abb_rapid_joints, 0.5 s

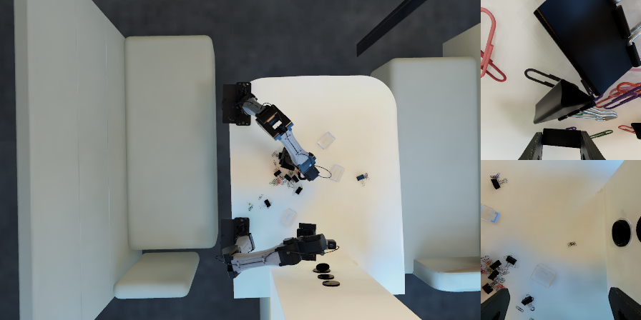R joints 16 77 99 -85 8 14, 269 -256 306, 47 -1 -88, 0 -100 2, 92. L joints -48 116 78 -68 9 -30, 182 72 19, -30 9 -95, -28 -96 0, 35. Camera -43 46 2005, 2 0 -100, 100 1 2
T_ROB_R: MoveAbsJ [16.5,77.0,99.0,-85.1,8.5,14.1], vmax, fine, tool0;
T_ROB_R: g_MoveTo 92.2;
T_ROB_L: MoveAbsJ [-47.5,115.6,77.6,-67.7,9.3,-30.1], vmax, fine, tool0;
T_ROB_L: g_MoveTo 34.5;

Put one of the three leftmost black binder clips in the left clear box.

T_ROB_L: MoveAbsJ [-42.1,110.1,86.8,-73.4,6.6,-37.6], vmax, fine, tool0;
T_ROB_L: g_MoveTo 24.4;
